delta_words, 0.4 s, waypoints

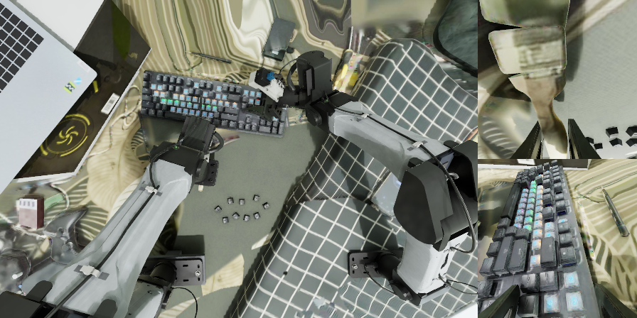R 45 572 164, -85 51 13, 21 11 97, 74. L -97 569 -60, 1 98 -19, 99 -4 -13, 25. Camera 605, 1 100 -3, 100 -1 0

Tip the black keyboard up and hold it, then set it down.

R right 2 down 7 away 1 tipnear 5 cw 1 tipleft 2 close 12 L left 1 down 3 near 10 tipnear 1 ccw 1 tipleft 1 close 25
